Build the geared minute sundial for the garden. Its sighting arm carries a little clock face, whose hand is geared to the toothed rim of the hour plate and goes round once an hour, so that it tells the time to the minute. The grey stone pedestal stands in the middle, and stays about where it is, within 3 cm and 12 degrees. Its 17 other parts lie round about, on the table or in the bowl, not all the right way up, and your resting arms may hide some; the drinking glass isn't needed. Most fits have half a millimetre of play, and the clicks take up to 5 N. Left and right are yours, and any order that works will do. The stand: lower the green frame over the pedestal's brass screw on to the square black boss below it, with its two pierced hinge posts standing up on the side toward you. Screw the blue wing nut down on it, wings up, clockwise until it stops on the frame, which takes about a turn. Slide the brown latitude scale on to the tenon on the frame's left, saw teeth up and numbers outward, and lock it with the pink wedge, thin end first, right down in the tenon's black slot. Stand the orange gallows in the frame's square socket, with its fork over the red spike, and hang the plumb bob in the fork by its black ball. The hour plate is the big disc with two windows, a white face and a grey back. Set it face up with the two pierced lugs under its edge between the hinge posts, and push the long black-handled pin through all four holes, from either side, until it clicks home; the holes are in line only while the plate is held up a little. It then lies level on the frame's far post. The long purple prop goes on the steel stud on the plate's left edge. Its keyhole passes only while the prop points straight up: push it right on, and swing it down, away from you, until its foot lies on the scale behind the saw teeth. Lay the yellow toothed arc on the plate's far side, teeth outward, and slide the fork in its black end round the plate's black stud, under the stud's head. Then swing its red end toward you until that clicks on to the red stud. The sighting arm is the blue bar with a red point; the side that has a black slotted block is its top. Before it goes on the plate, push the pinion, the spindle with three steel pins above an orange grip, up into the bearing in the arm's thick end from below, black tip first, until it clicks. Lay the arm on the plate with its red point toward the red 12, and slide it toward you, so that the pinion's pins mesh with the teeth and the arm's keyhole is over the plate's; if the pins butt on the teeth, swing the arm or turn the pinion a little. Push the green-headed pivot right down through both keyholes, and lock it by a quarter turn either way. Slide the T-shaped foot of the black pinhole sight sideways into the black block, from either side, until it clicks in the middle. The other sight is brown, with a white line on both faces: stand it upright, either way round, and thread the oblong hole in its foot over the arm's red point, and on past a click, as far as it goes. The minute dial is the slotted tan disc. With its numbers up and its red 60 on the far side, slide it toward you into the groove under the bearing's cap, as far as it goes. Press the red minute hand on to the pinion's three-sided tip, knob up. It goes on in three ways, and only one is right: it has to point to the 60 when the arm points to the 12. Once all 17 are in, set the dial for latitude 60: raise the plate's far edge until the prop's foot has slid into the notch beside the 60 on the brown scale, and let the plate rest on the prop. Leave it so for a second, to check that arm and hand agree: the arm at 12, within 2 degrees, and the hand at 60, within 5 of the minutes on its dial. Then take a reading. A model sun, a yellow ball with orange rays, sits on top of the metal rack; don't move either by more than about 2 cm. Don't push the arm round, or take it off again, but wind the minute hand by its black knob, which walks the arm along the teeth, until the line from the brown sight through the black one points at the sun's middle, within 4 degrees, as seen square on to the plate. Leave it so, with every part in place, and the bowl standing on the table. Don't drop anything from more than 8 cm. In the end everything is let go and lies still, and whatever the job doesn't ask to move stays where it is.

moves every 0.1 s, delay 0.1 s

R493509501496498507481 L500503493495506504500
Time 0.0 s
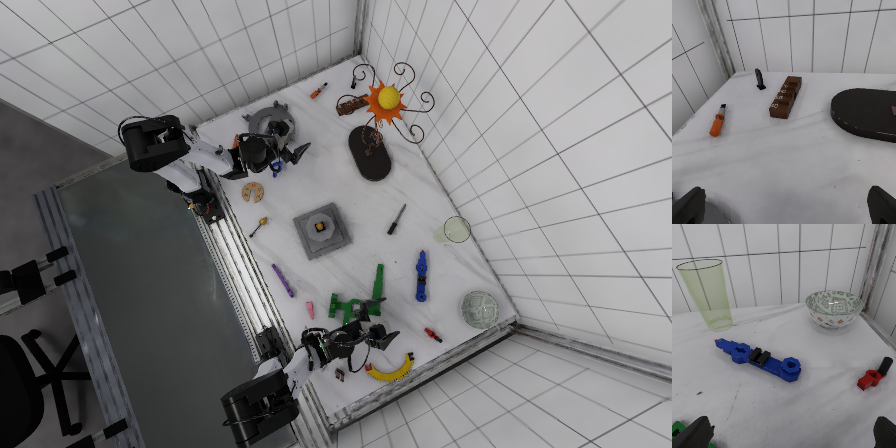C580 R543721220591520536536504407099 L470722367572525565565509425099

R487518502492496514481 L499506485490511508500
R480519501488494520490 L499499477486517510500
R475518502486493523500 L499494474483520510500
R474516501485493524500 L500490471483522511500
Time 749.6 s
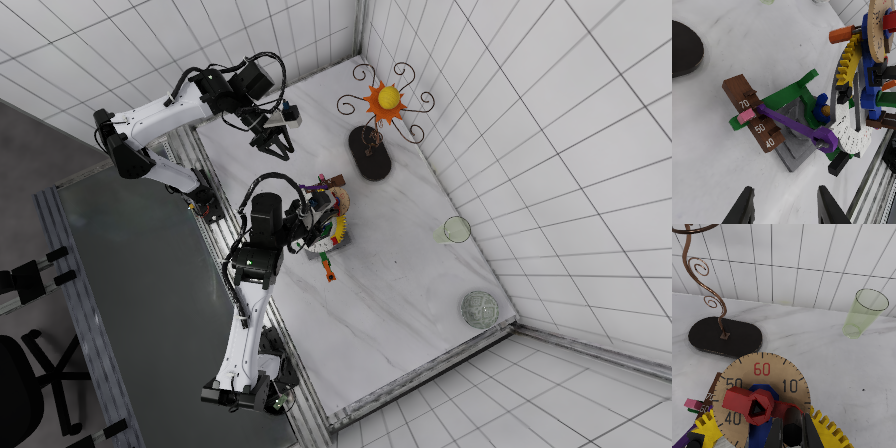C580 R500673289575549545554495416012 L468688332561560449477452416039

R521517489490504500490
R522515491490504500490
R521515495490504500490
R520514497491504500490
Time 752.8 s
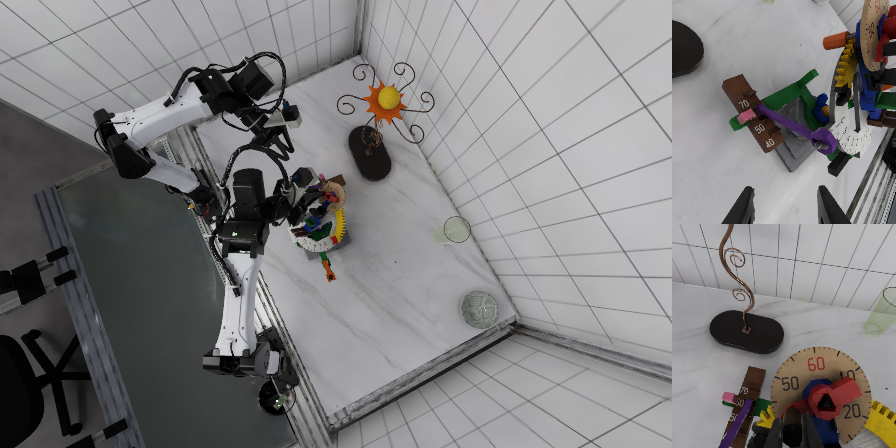C580 R490676301574550545556492418012 L468688332561560449477452416039

R498521481493501502490
R500520480493502501490
R503519477493503501490
R506517476493504500490
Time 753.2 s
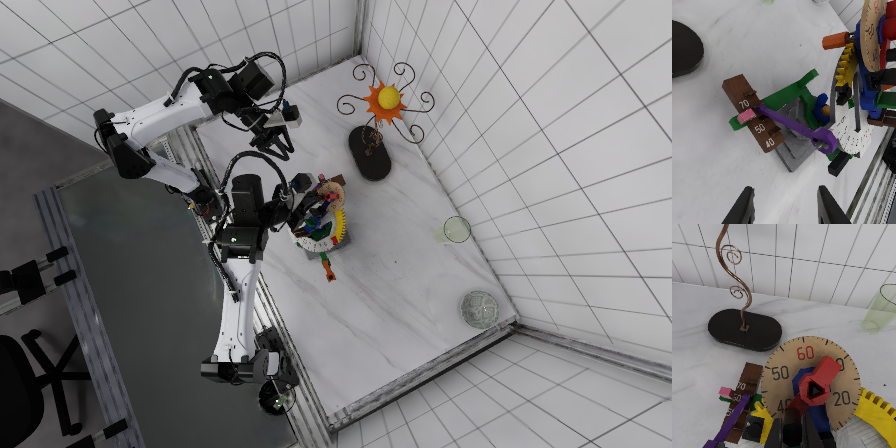C580 R490676298574550545556493417012 L468688332561560449477452416039

R511516475492504500490
R515515475492504500490
R517516476491503500490
R516519477490503501490
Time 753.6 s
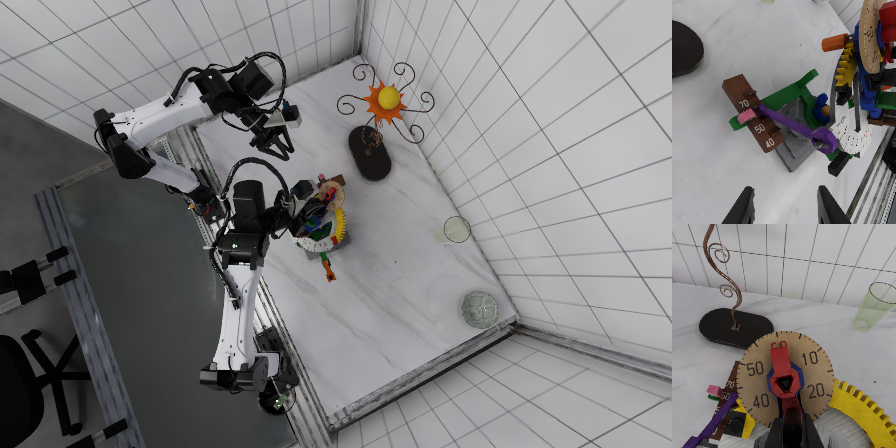C580 R492676294575549544554493416012 L468688332561560449477452416039

R516519479490503500490
R517518479490503500490
R518517480490503500490
R519516480490503500490
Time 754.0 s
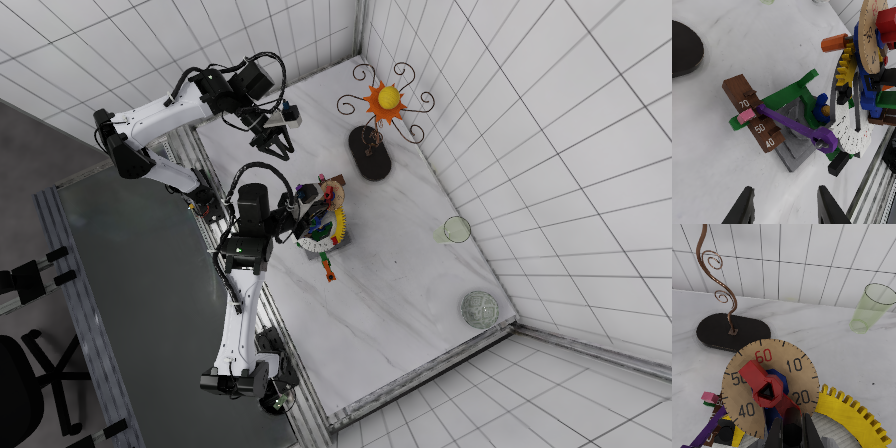C580 R495675293576548544553495415012 L468688332561560449477452416039

R519512482491503499490
R519507484492503499490
R520510485491504499490
R520512487491504499490
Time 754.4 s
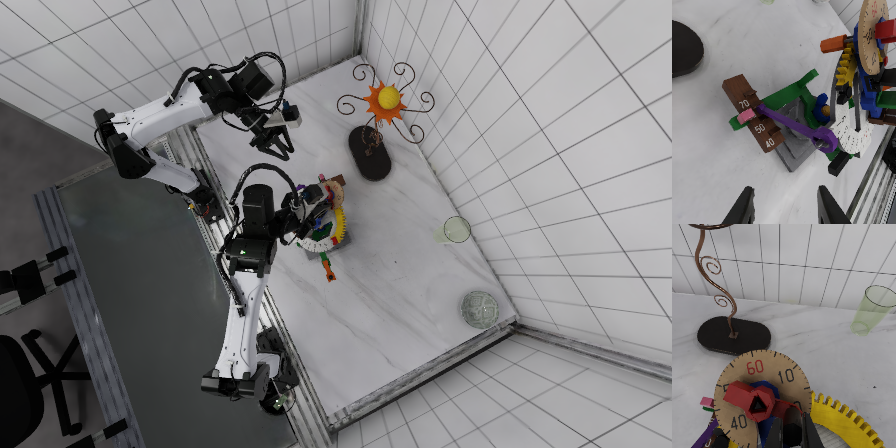C580 R497674293575549545554496416012 L468688332561560449477452416039

R520514489490505499490
R519516489490505498490
R518516488490505498490
R517517487491505498490
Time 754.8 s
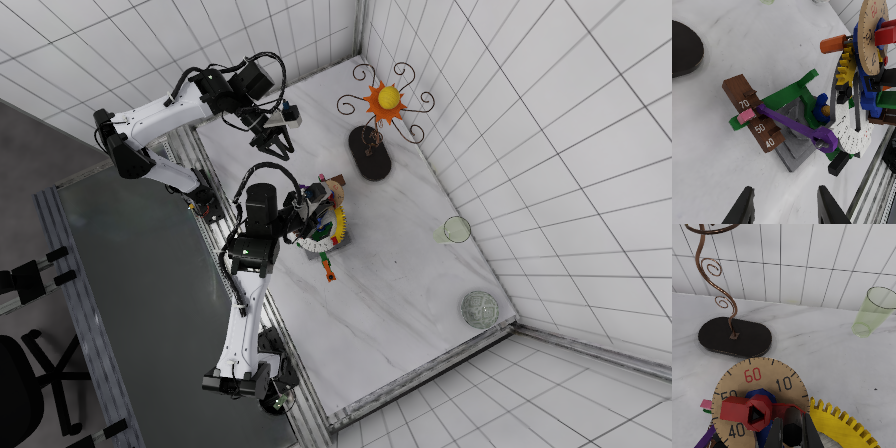C580 R497674294574549546554496416012 L468688332561560449477452416039

R517517487491505498490
R517517487491506498490
R516517487491506498490
R517517487491506498490
R517517487491506498490
R517517487491506498490
R514516488491504499490
R511516488490503499490
R516516491490504500490
R521517493490505500490
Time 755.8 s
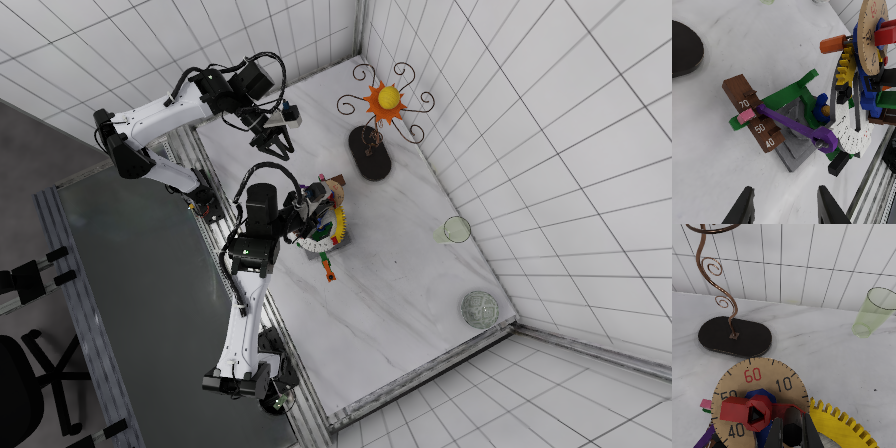C580 R498674294573550546555496417012 L468688332561560449477452416039

R521516496491504500490
R521516498493504500490
R519516500493504500490
R517516502493503500490
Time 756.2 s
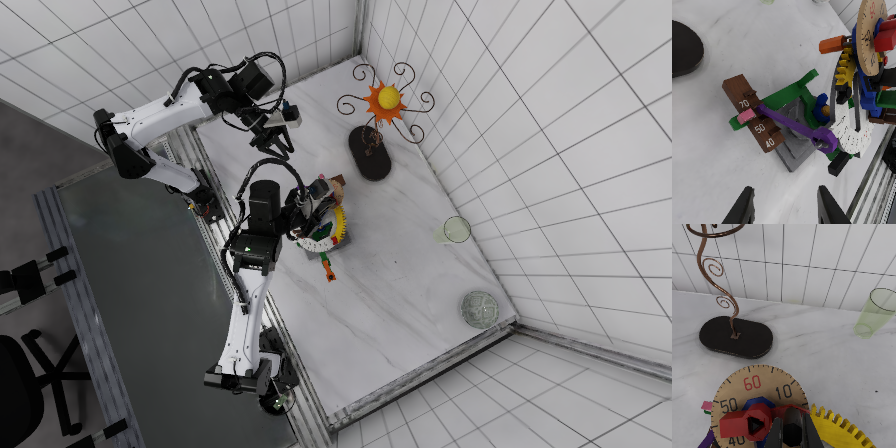C580 R499673296573551546555496417012 L468688332561560449477452416039

R515516503493503500490
R512517504493502500490
R510518506494502501490
R508518508494501501490
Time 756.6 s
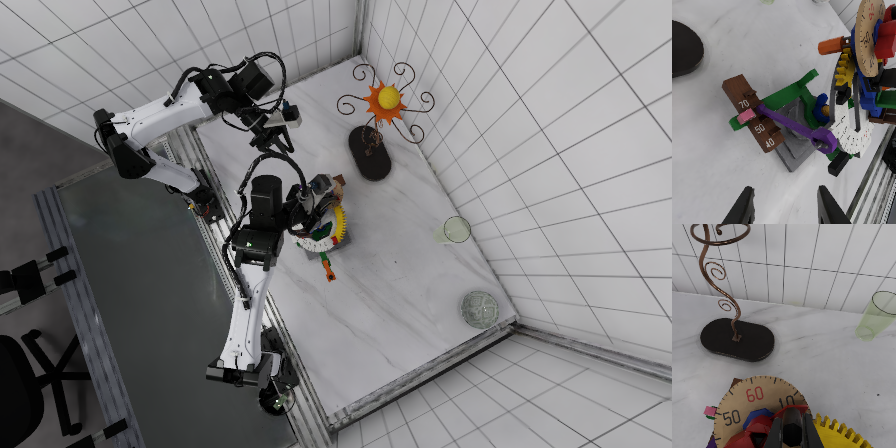C580 R500672298573551546556496417012 L468688332561560449477452416039

R505518509495501501490
R501519510495500502490
R501519508495500502490
R499519509496501501490
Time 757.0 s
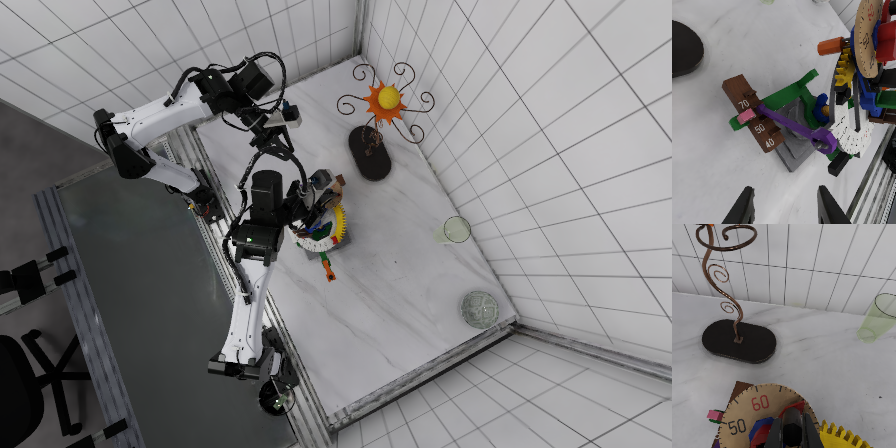C580 R500671300573551546556495417012 L468688332561560449477452416039

R497519509496501501490
R497519509496501501490
R496519509496501502490
R495520509496500502490
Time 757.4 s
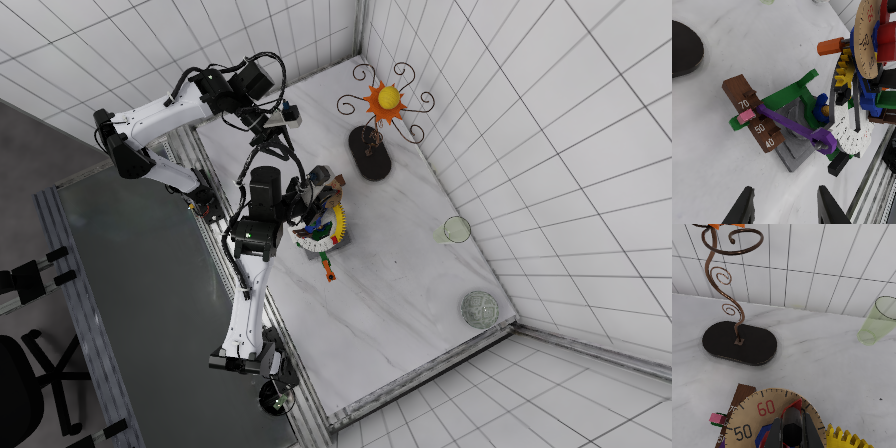C580 R499671302574551545555494417012 L468688332561560449477452416039

R493520510496500503490
R492520511496500503490
R492521510496499503490
R493521507497499503490
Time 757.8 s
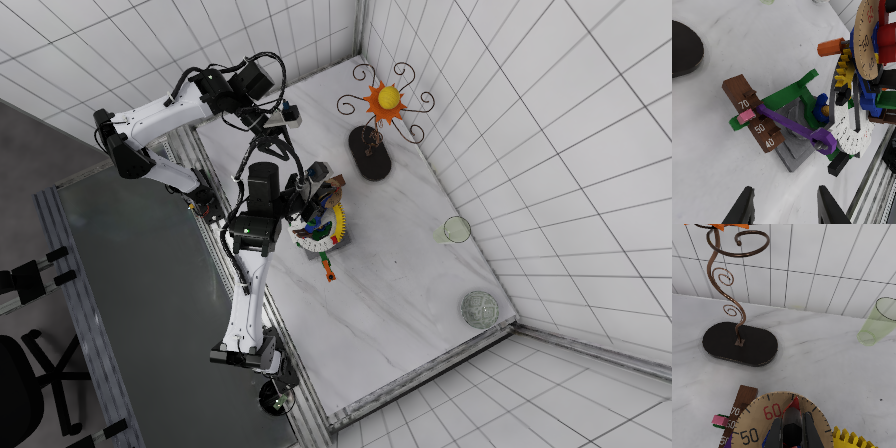C580 R498671303574550544554493416012 L468688332561560449477452416039

R494521505497499503490
R494521505497499504490
R494521505497499504490
R494521505497499504490
R494521505497499503490
R494521505497499503490
R495520505496499503490
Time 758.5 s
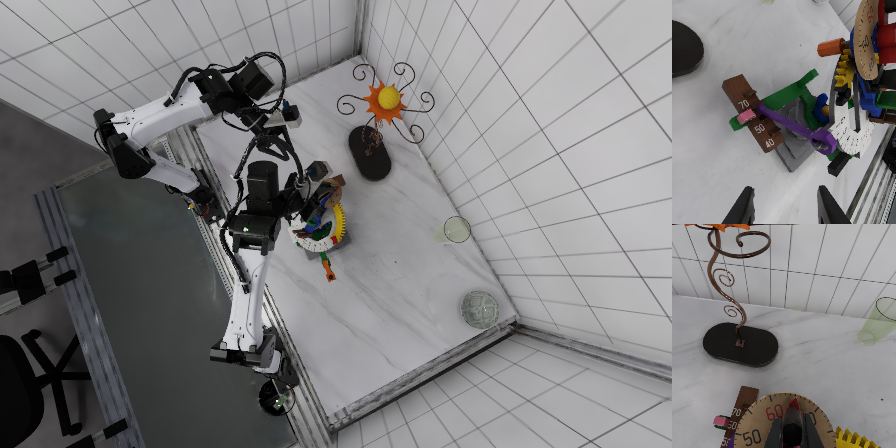C580 R498671303575550544554493416012 L468688332561560449477452416039

R496521505496499503490
R496520505496499503490
R495520505496498503490
R495520505496498503490
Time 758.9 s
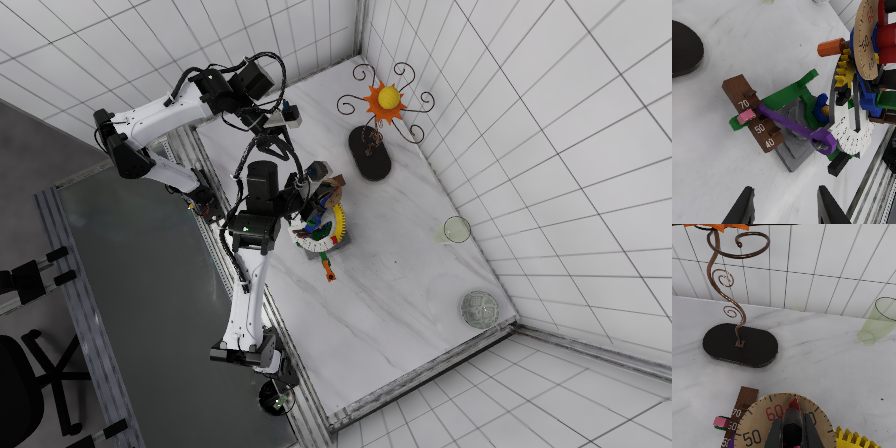C580 R498671304575550544553494416012 L468688332561560449477452416039

R495521505496498503490
R495521505496498503490
R495520505496498503490
R495520505496498503490
R495520505496498503490
R495520505496498503490
R495520505496498503490
R497513503498499502490
R499505501499499501490
R500503500499500501529
R499502500499499500529
R489491493500499501522
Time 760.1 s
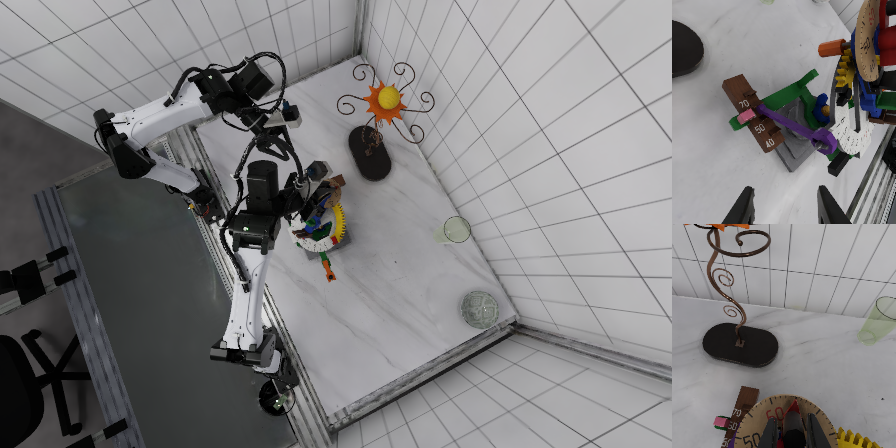C580 R498674304574551542554491416040 L468688332561560449477452416039

R479472483504499500500
R478461477507491502500
R479451473511484504500
R490450464514478505500
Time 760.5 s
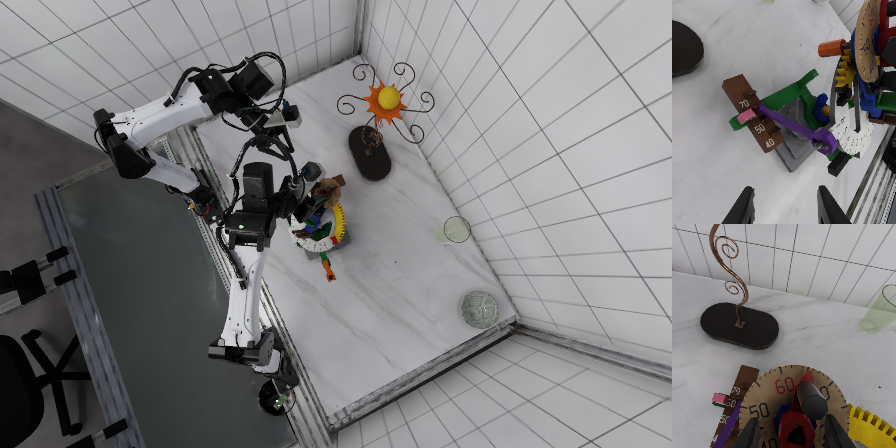C580 R492676300569557544560488421040 L468688332561560449477452416039

R498451465517474504500
R503464465516472504500
R503472469515470503500
R497474483513475501500
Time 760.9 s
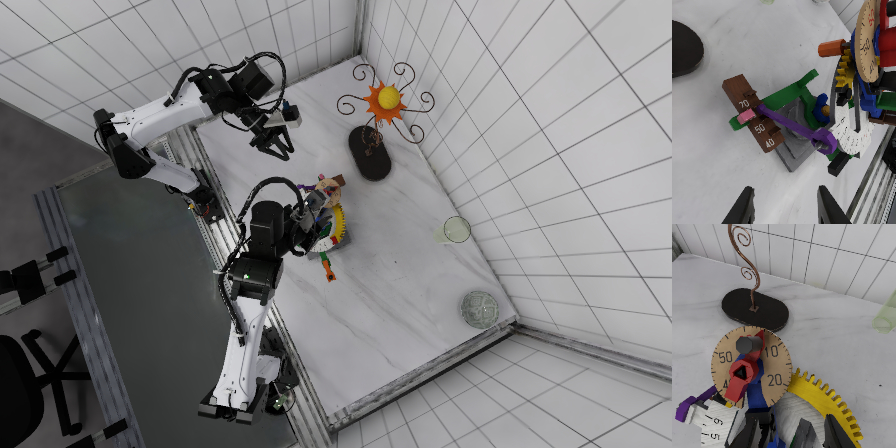C580 R496673284553560560575499434040 L468688332561560449477452416039

R495476484513475500500
R495478481514474500500
R497481477513476500500
R500478473514476499500
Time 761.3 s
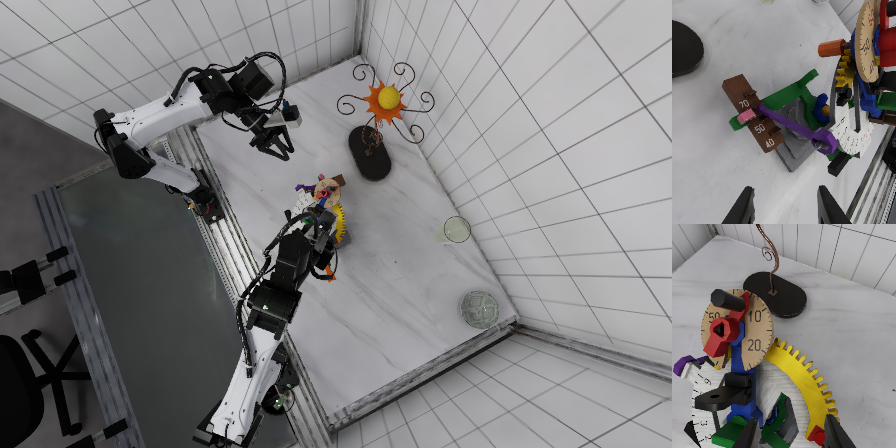C580 R499678275537563568585506448040 L468688332561560449477452416039

R497477475515473498500
R494481478514474497500
R494485476512475498500
R491488476512474498500
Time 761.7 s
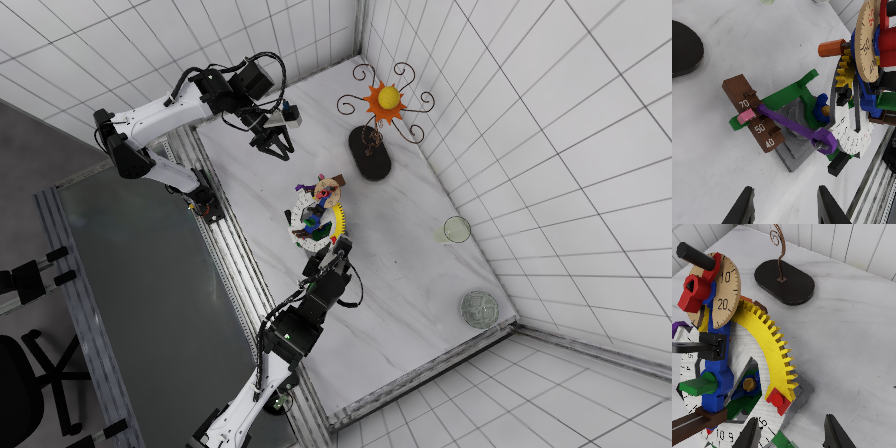C580 R503681265522561576591514462040 L468688332561560449477452416039

R489488479511476498500
R492494476510477499500
R493497476510477499500
R496501476510478500500
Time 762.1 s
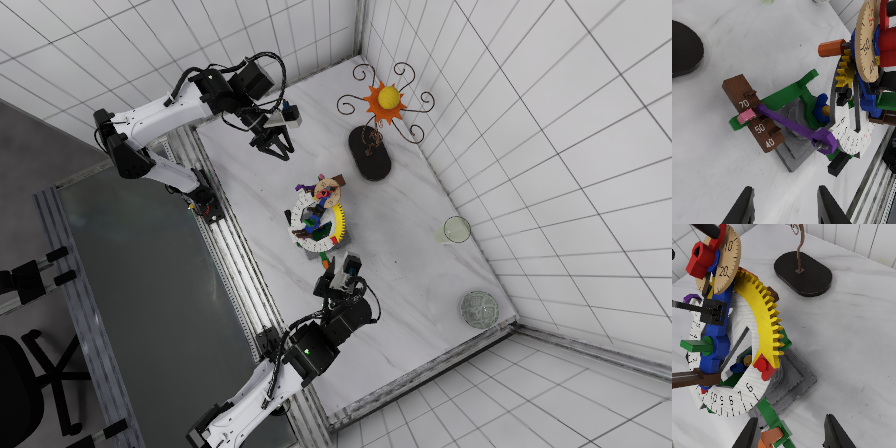C580 R506684257507558582595520477040 L468688332561560449477452416039

R501505474509479499500
R502504474509478498500
R497495482509482496500
R497491486510483495500
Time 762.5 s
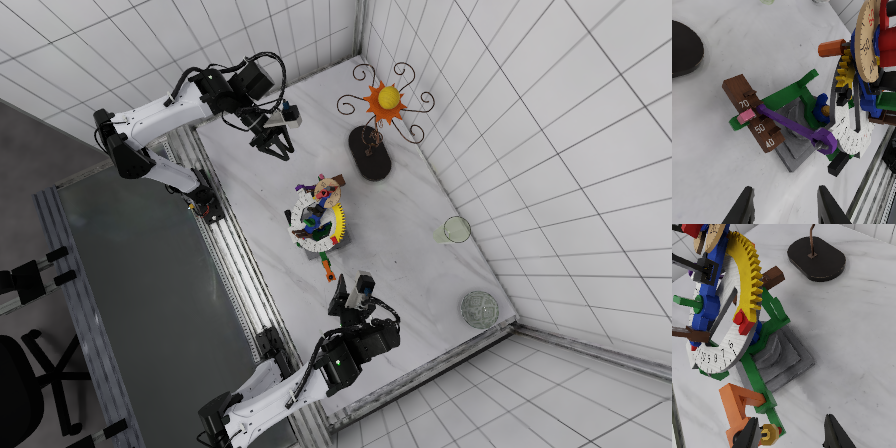C580 R512692247493556582595528489040 L468688332561560449477452416039

R496488489510485493500
R500490488509487494500
R502494489507490495500
R500493494506491495500
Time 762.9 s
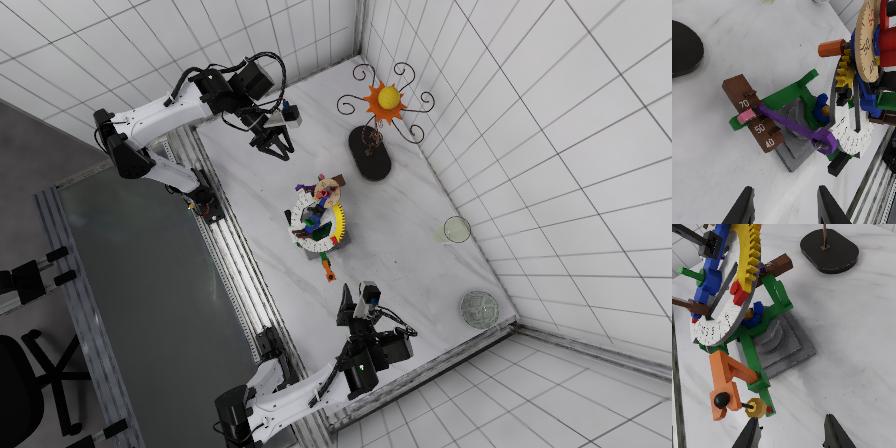C580 R514696242485554583596528499040 L468688332561560449477452416039

R499490497506493495500
R499488499506494495500
R500487499506495496500
R500487499506496496500
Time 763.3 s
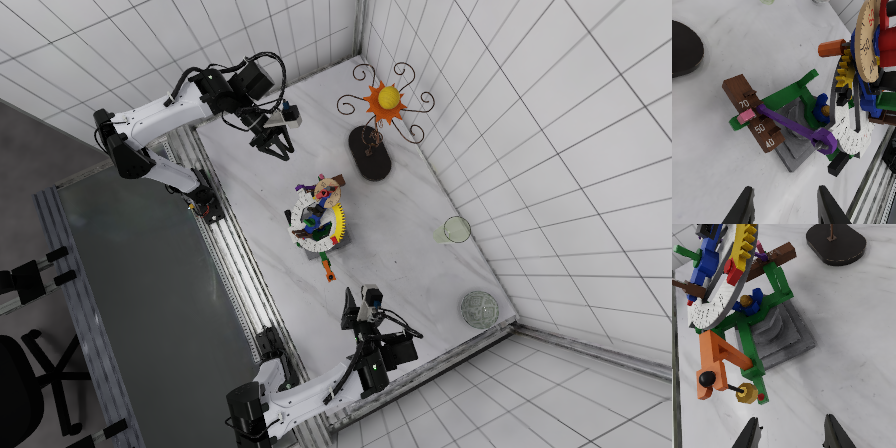C580 R515699241481554582596528503040 L468688332561560449477452416039

R501488499506497496500
R501488499506497496500
R500486501506497497500
R499485502506498497500
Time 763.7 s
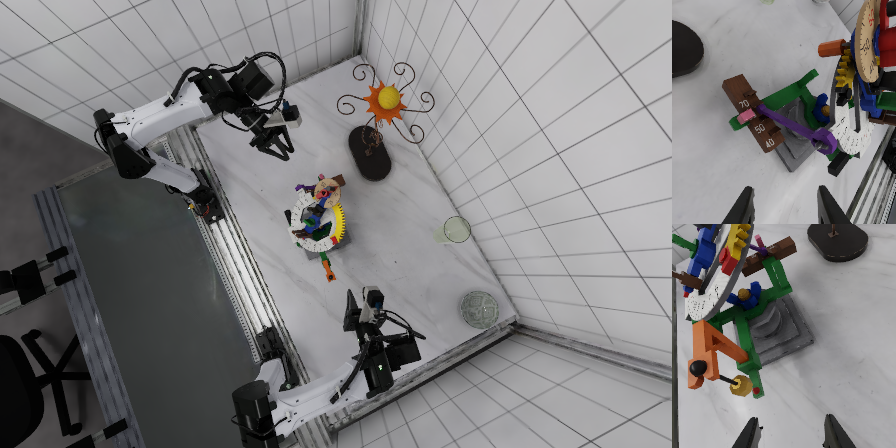C580 R516701240480555581596528505040 L468688332561560449477452416039

R498482503506498496500
R498480503506499496500
R498480503506499496500
R498480503506499496500
R498480503506499496500
R498480503506499496500
R498480503506499496500
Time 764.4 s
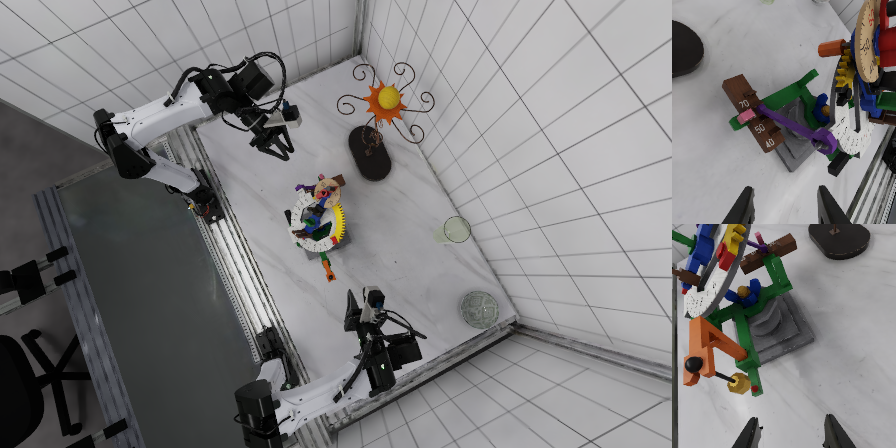C580 R516701240479554581596528505040 L468688332561560449477452416039

R498482502505499496500
R497485501504499497500
R497490500503499498500
R498494500
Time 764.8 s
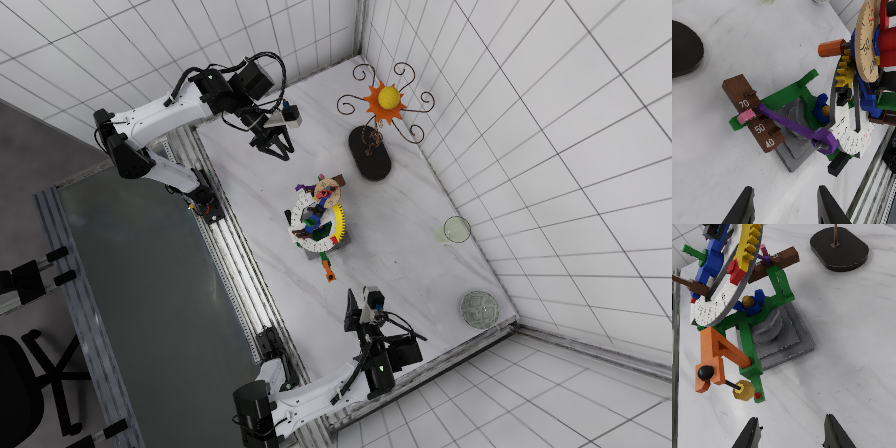C580 R516698240480552583596526507040 L468688332561560449477452416039

R499495500
R499496500
R499496500
R499496500
R499497500
R499497499
R499497499
R499497500
R499497500
R499497500
R499497500
R499497500
R499497500
R499497500
R499497500
R499497500
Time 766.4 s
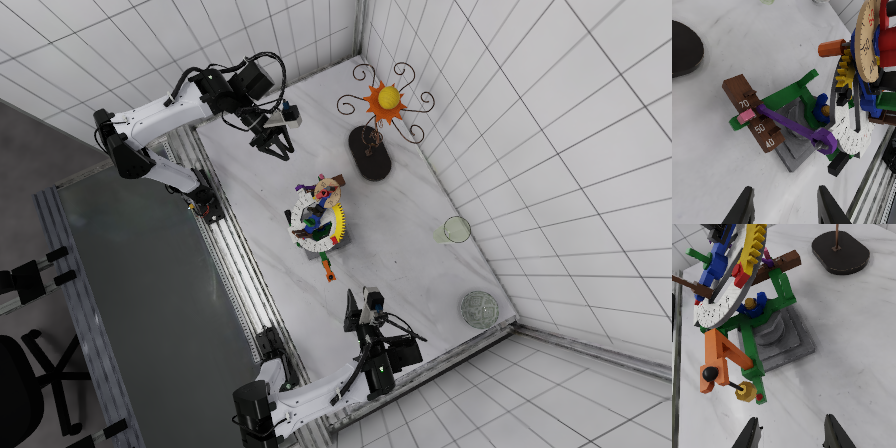C580 R516697240480551584596526508040 L468688332561560449477452416039

hold
hold
hold
hold
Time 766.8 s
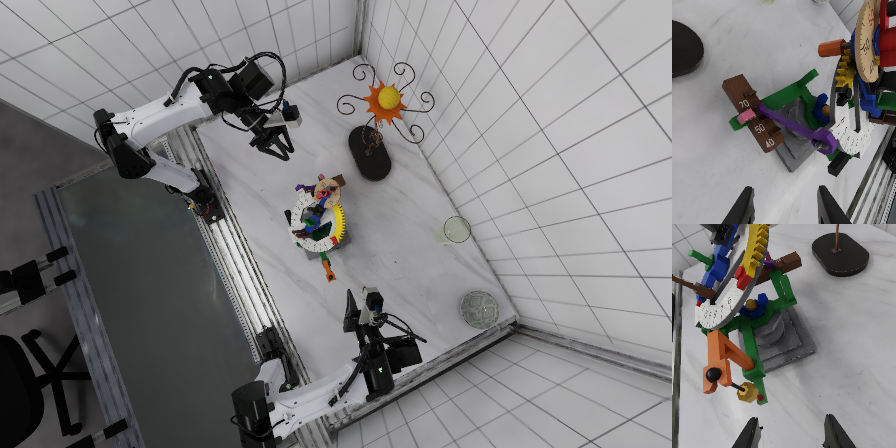C580 R515697240480551584596525508040 L468688332561560449477452416039

hold
hold
hold
hold
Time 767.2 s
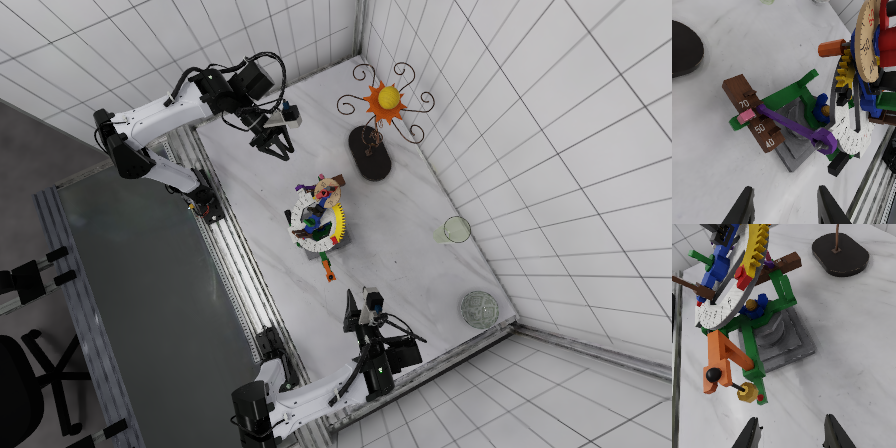C580 R515696240480551584596525508040 L468688332561560449477452416039

done
